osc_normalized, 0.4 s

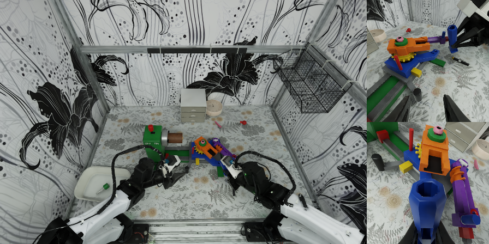R 229 -142 120, 69 44 -58, 64 -74 21, 24. L 216 72 152, 43 -83 -36, -88 -47 0, 43. Camera -125 60 884, 64 -1 -77, -1 -100 0

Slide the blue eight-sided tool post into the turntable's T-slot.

[0.116, 0.024, 0.059, 0.324, -0.129, 0.002, 0.82, 0.000, 0.000, 0.000, 0.000, 0.000, 0.000, 0.09]
